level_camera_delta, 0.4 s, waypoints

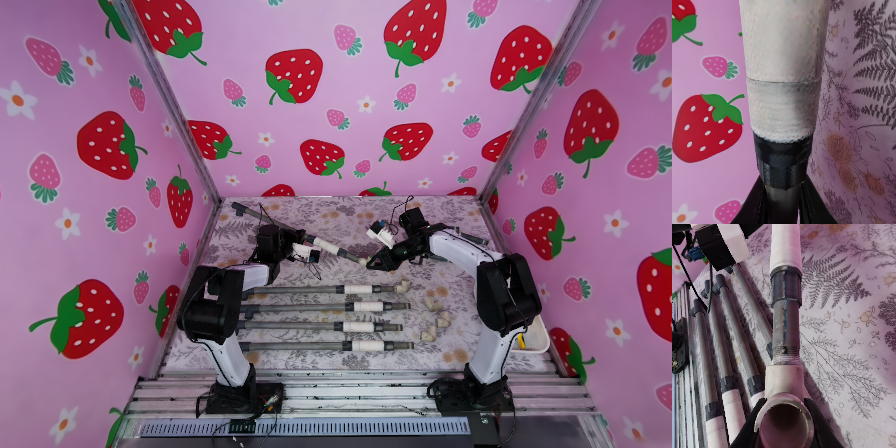R 99 774 480, -78 62 0, 42 53 74, 27. L -132 783 604, 44 41 80, -19 91 -36, 22. Camera 894, -1 77 64, 100 2 0

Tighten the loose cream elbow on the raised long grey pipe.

R501484498483503512473 L508480505517504492478
